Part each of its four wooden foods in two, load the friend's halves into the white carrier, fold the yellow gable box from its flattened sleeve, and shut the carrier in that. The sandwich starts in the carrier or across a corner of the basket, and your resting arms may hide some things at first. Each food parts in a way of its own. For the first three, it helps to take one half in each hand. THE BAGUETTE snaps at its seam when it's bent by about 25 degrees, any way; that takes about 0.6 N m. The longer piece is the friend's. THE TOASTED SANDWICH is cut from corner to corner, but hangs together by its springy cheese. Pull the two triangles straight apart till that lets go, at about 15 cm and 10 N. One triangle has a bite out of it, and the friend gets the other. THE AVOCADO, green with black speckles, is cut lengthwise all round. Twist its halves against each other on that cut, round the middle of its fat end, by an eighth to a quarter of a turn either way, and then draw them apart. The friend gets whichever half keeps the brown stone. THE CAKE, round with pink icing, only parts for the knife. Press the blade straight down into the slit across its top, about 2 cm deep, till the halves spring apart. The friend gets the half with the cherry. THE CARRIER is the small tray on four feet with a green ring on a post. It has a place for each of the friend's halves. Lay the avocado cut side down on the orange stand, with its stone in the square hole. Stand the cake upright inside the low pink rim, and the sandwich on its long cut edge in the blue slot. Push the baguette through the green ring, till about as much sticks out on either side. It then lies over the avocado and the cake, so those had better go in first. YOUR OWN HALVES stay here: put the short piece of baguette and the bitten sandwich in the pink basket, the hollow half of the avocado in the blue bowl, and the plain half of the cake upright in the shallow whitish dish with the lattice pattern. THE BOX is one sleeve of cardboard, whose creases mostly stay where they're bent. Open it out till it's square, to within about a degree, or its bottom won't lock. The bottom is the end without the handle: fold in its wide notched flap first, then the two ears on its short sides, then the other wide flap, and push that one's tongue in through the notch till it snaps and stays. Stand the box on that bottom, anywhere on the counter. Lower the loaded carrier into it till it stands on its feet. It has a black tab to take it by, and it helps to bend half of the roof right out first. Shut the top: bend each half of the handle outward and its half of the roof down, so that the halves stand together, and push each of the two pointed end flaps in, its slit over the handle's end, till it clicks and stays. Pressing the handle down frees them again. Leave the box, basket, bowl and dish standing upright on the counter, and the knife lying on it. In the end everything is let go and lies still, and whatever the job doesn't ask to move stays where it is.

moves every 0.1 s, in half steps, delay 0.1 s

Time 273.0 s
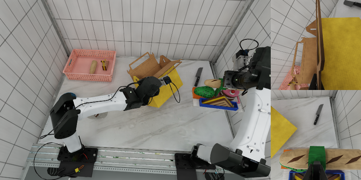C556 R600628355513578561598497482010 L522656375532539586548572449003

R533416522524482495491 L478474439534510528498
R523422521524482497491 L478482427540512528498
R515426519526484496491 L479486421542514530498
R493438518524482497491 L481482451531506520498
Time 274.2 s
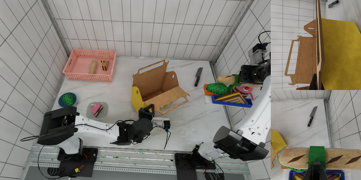C556 R611623355513579560599497483010 L521665343543516589503598481003

R463444522528482496491 L502498470532492498498
R457442523528482496491 L497500484520494495498
R451442523528480496491 L492504502509494491498
R425440527528476496491 L491500509505496490498
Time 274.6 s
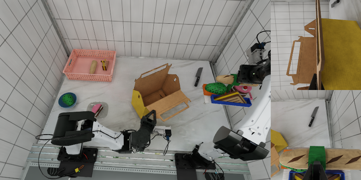C556 R609623356511579560599497486010 L523669338543505590498600496003

R406440528528472498491 L492498508503496490498
R403438524528474498491 L492494506502498492498
R401438520530474500491 L494492506500498494498
R403440518528478502491 L494492506500498494498
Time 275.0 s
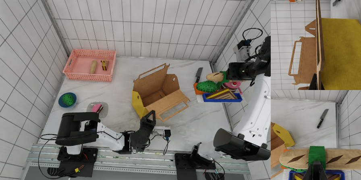C556 R598622360504579562600497498010 L522670338542503591499600497003

R411442519528480502491 L494492506500498494498
R409442524528478504491 L494492506500498494498
R409440524528478504491 L494492506500498494498
R415438523528480504491 L494492506500498494498
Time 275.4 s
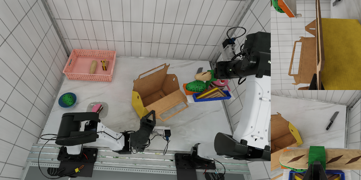C556 R584622362497579561600497509010 L522670338542503591499600497003

R411434525530480506491 L496492506500498494498
R410432528531480508491 L496492504500498494498
R416430529531482508491 L498492502500498494498
R412430533531480510491 L498492502500498494498
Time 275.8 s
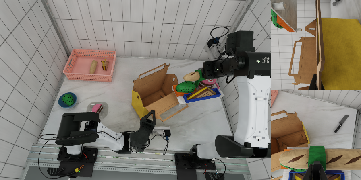C556 R571622363490580560598497520010 L522670338542503591499600497003

R410432536531480512491 L500492502500500494498
R414432533531482512491 L500492502
R408430534529480514491 L500492502
R404426534529480516491 L498492502
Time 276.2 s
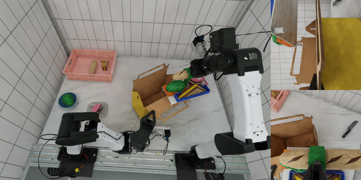C556 R559622365484580558595497530010 L522670338542503591499600497003

R412426531529480516491 L498492502
R410432528527478516491 L498492502
R409434526525480517491 L498492502
R411432523525480519491 L498492502
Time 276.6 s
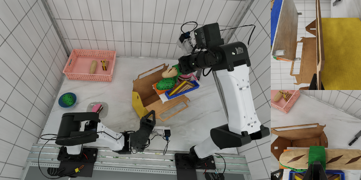C556 R546620368478578558592497539010 L522670338542503591500600497003

R433436516523484519491 L498492502
R445438511521486519491 L498492502
R450438509521488519491 L500492502
R446436509523486519491 L500494500
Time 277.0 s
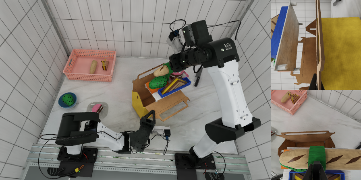C556 R538619371474578557589497545010 L522670339541502591500600497003

R446438507521486519491 L500494500
R452440507521488519491 L500496500
R456438507521488519491 L500496500
R460440504519488519491 L500496500
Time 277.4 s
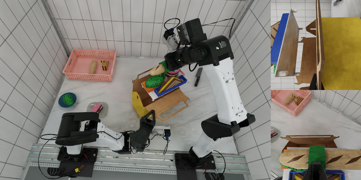C556 R533619372472578557588497548010 L522670339541502591501600497003

R460438504519488519491 L500496500
R460440504519488519491 L500496500
R464444500519490519491 L500496500
R470446498519490519491 L500496500
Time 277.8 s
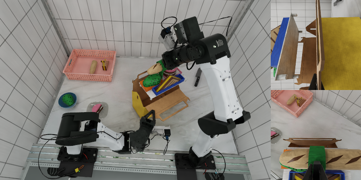C556 R530618373470577556587497550010 L522670339541502591501600497003

R474446500519492519491 L500496500
R478446499519492519491 L500496500
R478444499519492519491 L500496500
R478444499519492519491
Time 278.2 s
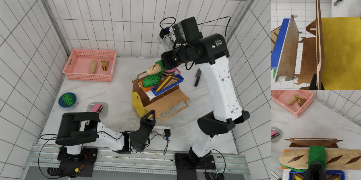C556 R530618373470577556586497551010 L522670339541502591501600497003

R478442499519492519491
R478442499519492519491
R478442499519492519491
R478442501519492519491
R478442501519494519491
R480448501519494517491
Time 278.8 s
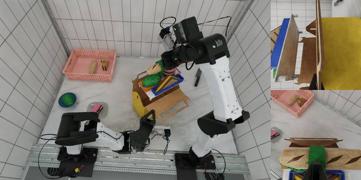C556 R530617372470577557586497551010 L522669339541502591502600497003

R480458503515494515491
R480460503515494515491
R480460503515494515491
R480460503515494515491
R480460503515494515491
R480460503515494515491
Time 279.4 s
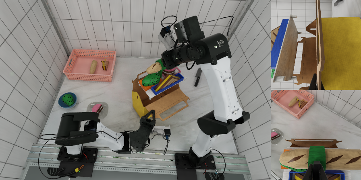C556 R529616372469576558586497551010 L522669339541502591502600497003

R482462503513494513491
R486466501513496511491
R492470500511498509491
R496474500510498507491
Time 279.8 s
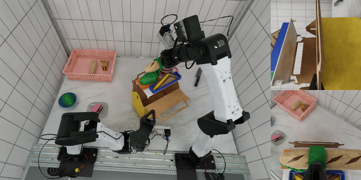C556 R527615373465573558585499553010 L522669339541502591502600497003

R498476498508500506491
R500476498508500506491
R500476496508500506491
R500476498508500506491
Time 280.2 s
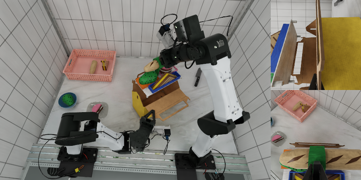C556 R527614373464573559585499553010 L522669339541502591502600497003

R502478498508500506491
R502476498508500506491
R500476498508500506491
R502476496508500506491
R502476496508500506491
R502476496508500506491
R502476496508500506491
R502476496508500506491
R502478498506500504491
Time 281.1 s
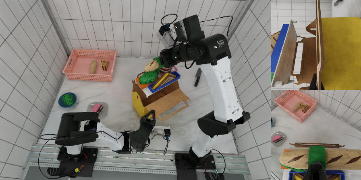C556 R527614373464572559585499553010 L522669339541502591502600497003

R500484498
R500492500
hold
R498506502
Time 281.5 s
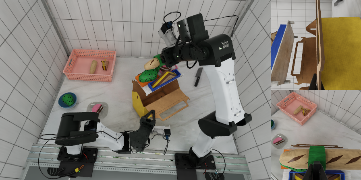C556 R527611373463569562585499553010 L522669339541502591502600497003

R498506502
R498506502
R498506502
R498506502
R498506502
R498506502
R498506502
R500506502
R500506502
R500506502
R498516504496500498491
R496526504492502496491
R494536506490502495491
R494536506490502495491
R496538506490502495491
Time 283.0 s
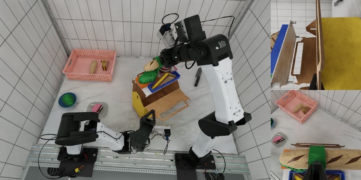C556 R526614373464572559585500553010 L522669339541502591502600497003

R498536508492504494491
R498524506496504494491
R498516506
R500510506
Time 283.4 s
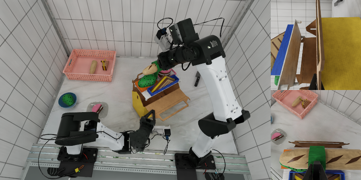C556 R525619373466576555585501552010 L522669339541502591502600497003

R502514508
R504516506
R504512506
R504510506
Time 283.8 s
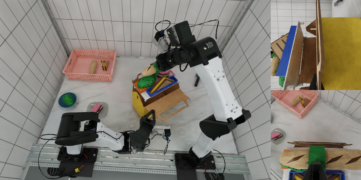C556 R525623374466577554585501552010 L522669339541502591502600497003

R504502506
R504498504
R506494502
R506496500
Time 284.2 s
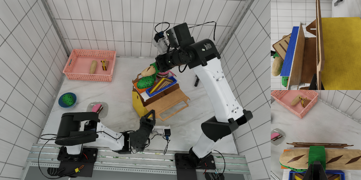C556 R524624375466576555585501552010 L522669339541502591502600497003

R508498498
R508498498
R508498498
R508498498
R510502497502500498491
R510504495502498498491
R510504495
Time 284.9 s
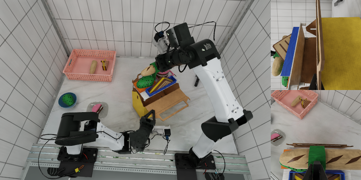C556 R524624375466576555585501552010 L522669339541502591502600497003

R508500498
R506496498
R506496500
R508498498
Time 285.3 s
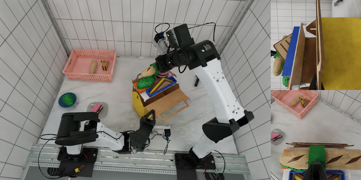C556 R524624375466576555585501552010 L522669339541502591502600497003

R508498498
R508498498
R508498498
R512498495
R516498493
R516500495
R514502495
R512502497
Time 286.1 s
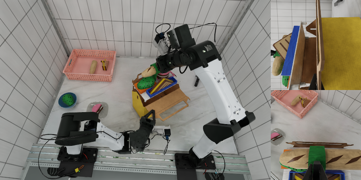C556 R525624374466576555585500552010 L522669339541502591502600497003

R508504500
R508508500
R508512500
R508514500
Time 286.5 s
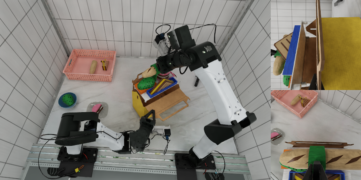C556 R525626374466576555585500553010 L522669339541502591502600497003

R508512500
R506510502
R506508502
R506510502
